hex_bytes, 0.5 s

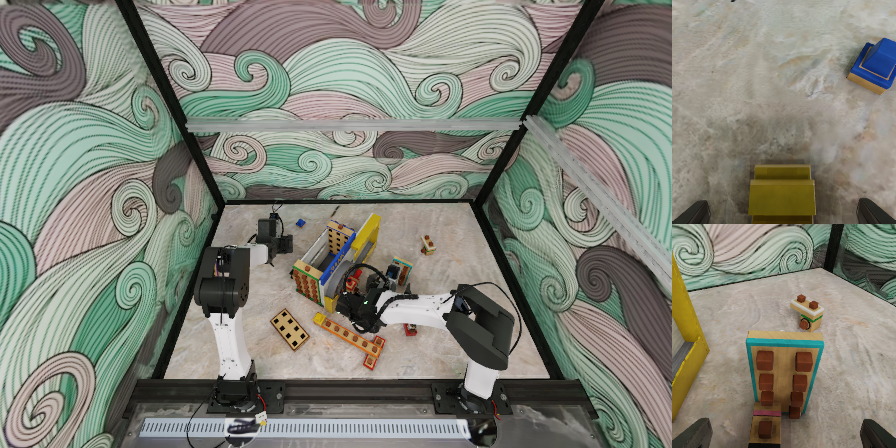R 173 753 408, 50 29 82, 86 -5 -50, 85. L -234 846 632, 0 71 71, 100 1 0, 83. Camera 876, -1 76 65, 100 1 0

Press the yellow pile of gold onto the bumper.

80280480480E7F47F81CC7FC7F7851800800800215
